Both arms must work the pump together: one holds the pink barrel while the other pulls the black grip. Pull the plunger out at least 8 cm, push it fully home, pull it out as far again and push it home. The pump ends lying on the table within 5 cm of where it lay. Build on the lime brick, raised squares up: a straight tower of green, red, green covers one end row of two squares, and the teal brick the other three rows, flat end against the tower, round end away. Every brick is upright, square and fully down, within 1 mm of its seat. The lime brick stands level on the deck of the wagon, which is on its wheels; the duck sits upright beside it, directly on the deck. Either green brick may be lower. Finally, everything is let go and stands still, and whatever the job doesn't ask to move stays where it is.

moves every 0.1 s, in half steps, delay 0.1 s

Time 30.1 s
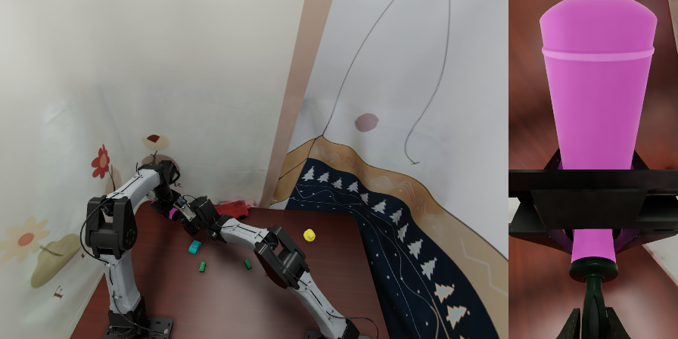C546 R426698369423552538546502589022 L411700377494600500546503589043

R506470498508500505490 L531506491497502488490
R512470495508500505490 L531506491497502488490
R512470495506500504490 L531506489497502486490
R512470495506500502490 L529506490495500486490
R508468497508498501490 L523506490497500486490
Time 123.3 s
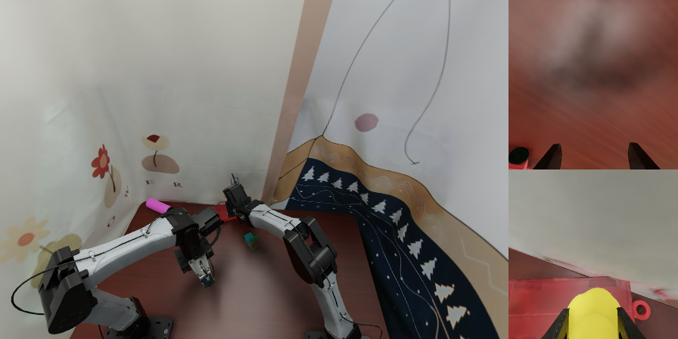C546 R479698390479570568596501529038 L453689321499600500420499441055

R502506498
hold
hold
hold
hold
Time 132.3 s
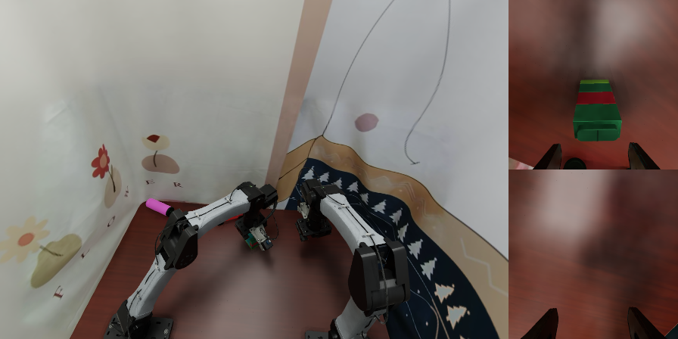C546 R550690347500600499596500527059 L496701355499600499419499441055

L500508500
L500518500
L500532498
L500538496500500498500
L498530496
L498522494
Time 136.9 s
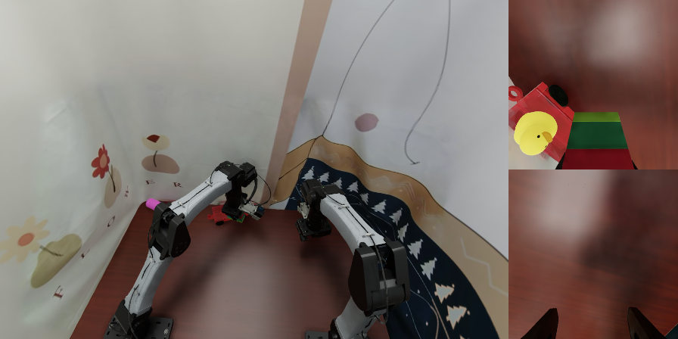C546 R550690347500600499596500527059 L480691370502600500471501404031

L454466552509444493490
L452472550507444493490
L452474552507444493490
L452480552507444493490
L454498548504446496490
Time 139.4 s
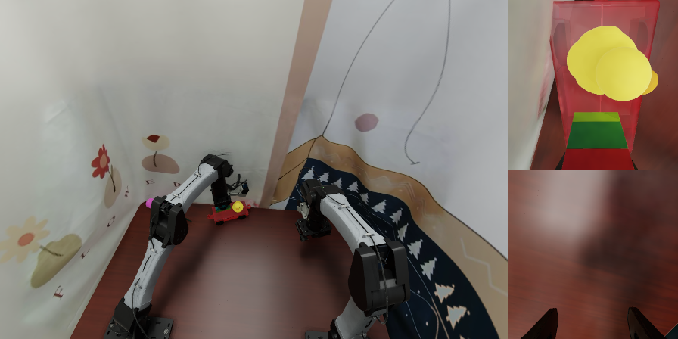C546 R550690347500600499596500527059 L465699386501600499531499405031

hold
hold
L500508494498500504490
L499514490496500504490
L501520488494500504490
L501526486492500505490
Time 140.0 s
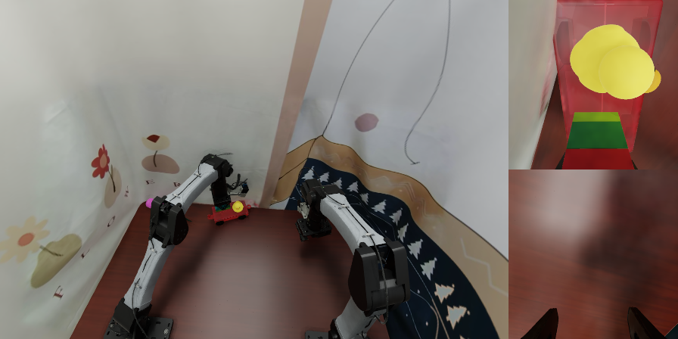C546 R550690347500600499596500527059 L465699386501600500532500405031

L501530486492500505490
L501536486490500505490
L499540486490502505490
L499540488490502505490
L501534488492502505490
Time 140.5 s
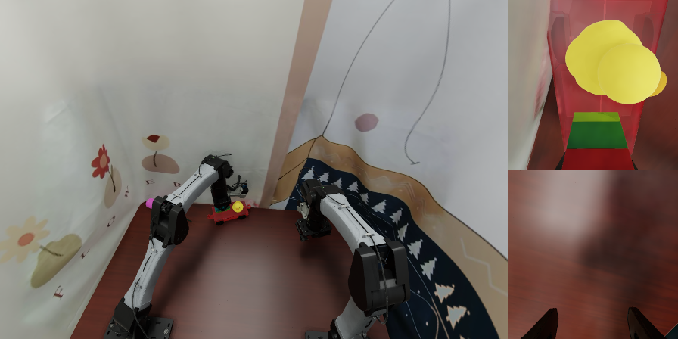C546 R550690347500600499596500527059 L465701385500600498533498405031

L503528490494502502490
L503524490
L503522492
L503518492
L503518492
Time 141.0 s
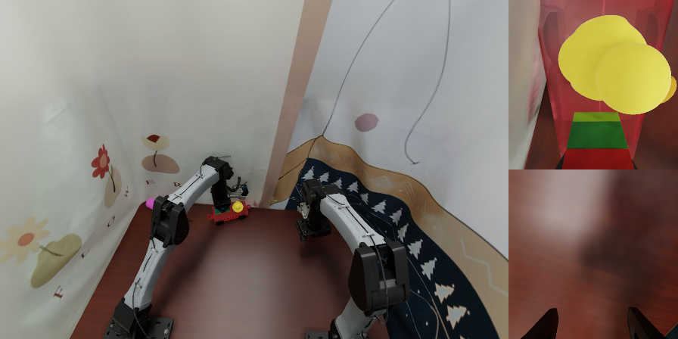C546 R550690347500600499596500527059 L464702385499600497533497406031

L501516492
L500510494
L502504498
L502504498
L502504498498502500522
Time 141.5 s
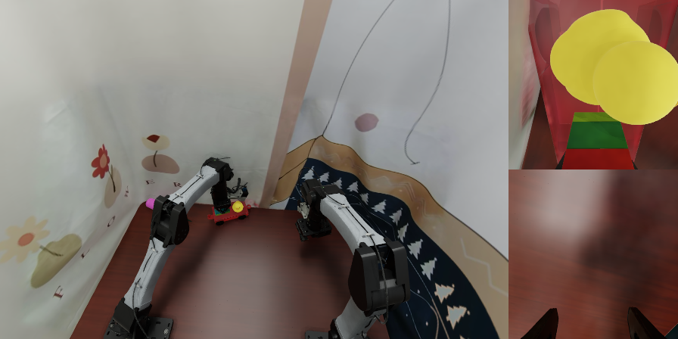C546 R550690347500600499596500527059 L464704385499600495533496406031

L502504498498502500522
L502504498500500500515
hold
L502496500
L502494500
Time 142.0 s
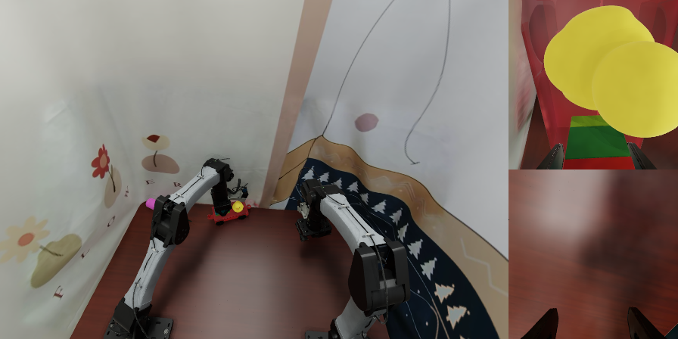C546 R550690347500600499596500527059 L464705384498600495533496406051

L502480500
L502464500506500498500
L504434504513500493500
L504404506521500490500
L504374506527500488500
L504354504531500485500
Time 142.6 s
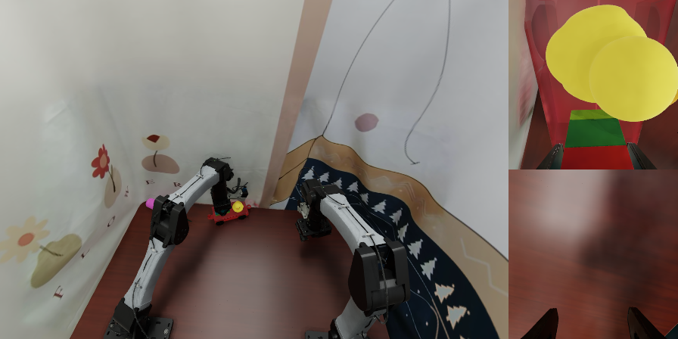C546 R550690347500600499596500527059 L464704384498600495533496406052

L500350496531500483500
L497354490531500485500
L481360459523500488500
L466370430517500493500
L473404444512500495500
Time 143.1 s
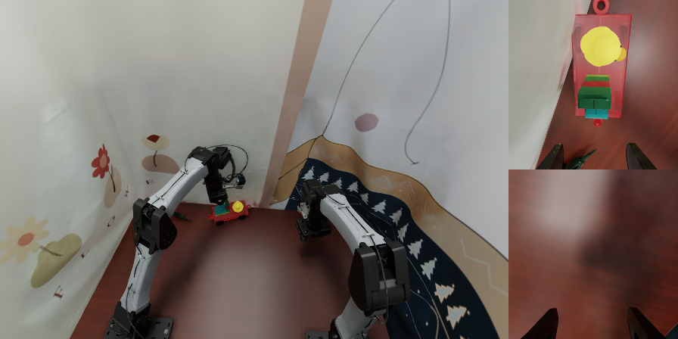C546 R550690347500600499596500527059 L463680382506599511533508406052

L485434469510500495500
L495466486506500498500
L495480488
L495478490
L497476492
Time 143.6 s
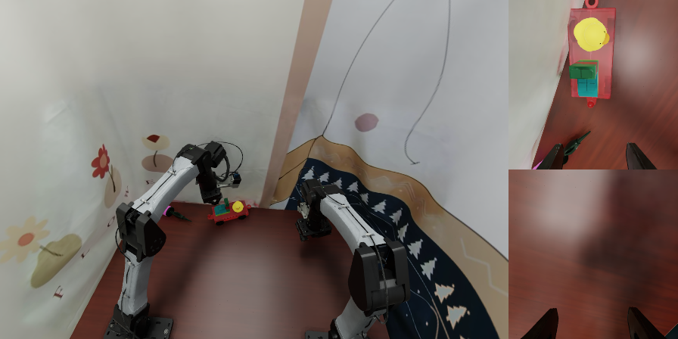C546 R550690347500600499596500527059 L461673377508599514533510406052

L498476494
L498476494
L500480498506500498500
L500486500
hold
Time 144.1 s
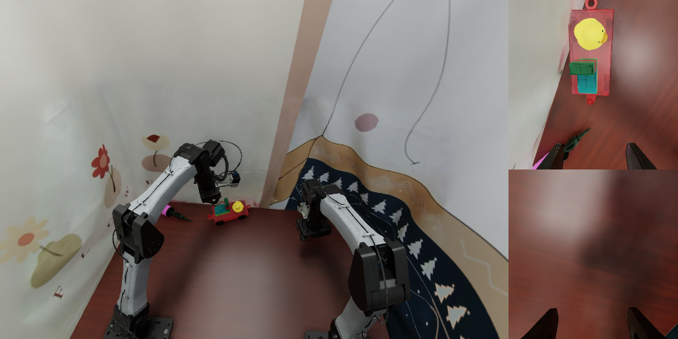C546 R550690347500600499596500527059 L460670376509598515533512406052

L500504502
L500504502
L500504502
L500504502
L500504502
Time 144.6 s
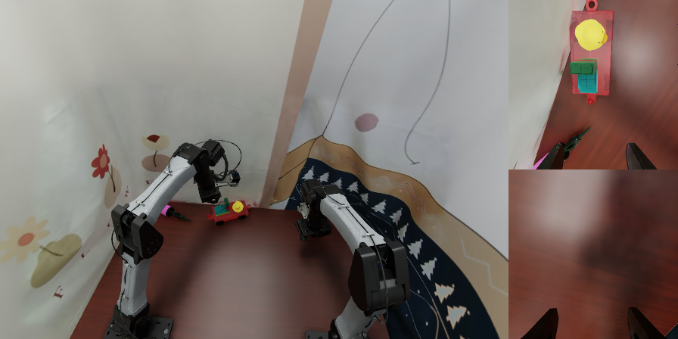C546 R550690347500600499596500527059 L460669376509598516533512406052

L500504502
L500504502
L500504502
hold
hold
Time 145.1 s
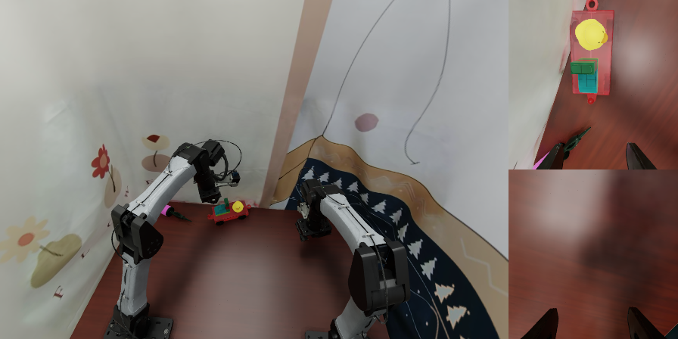C546 R550690347500600499596500527059 L460669376509598516533512406052

hold
hold
hold
hold
hold
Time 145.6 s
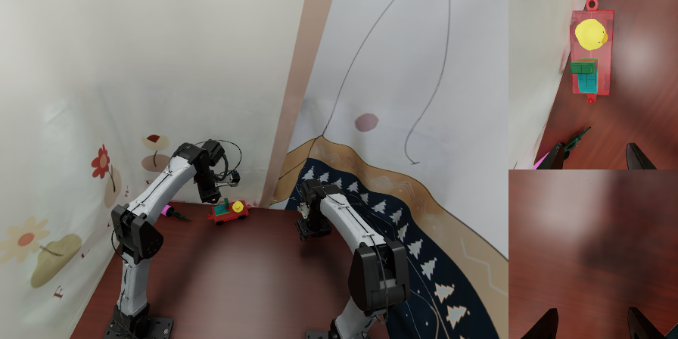C546 R550690347500600499596500527059 L460669376509598516533512406052

done
